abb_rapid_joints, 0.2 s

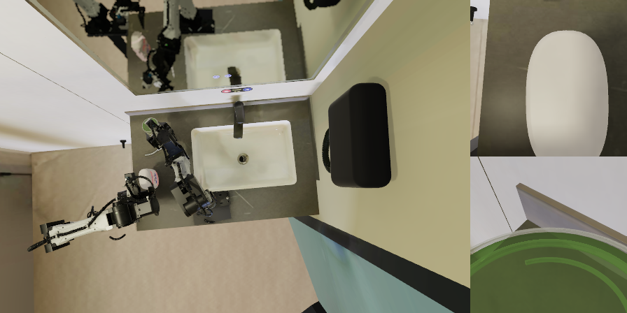R joints 21 91 35 27 -17 -1, 375 -39 232, 69 57 -45, 58 -80 -13, 69. L joints -83 77 73 -83 -29 -82, 107 24 325, 48 2 -87, 0 -100 -2, 93. Camera 66 -374 1445, 10 -1 -100, -17 -98 0
T_ROB_R: MoveAbsJ [20.5,90.7,35.1,27.5,-17.4,-0.7], vmax, fine, tool0;
T_ROB_R: g_MoveTo 69.3;
T_ROB_L: MoveAbsJ [-82.7,76.6,72.5,-83.3,-28.9,-82.0], vmax, fine, tool0;
T_ROB_L: g_MoveTo 93.0;

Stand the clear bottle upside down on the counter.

T_ROB_R: MoveAbsJ [23.4,100.3,34.4,51.8,-11.3,-0.6], vmax, fine, tool0;
T_ROB_R: g_MoveTo 28.5;
T_ROB_L: g_MoveTo 93.9;
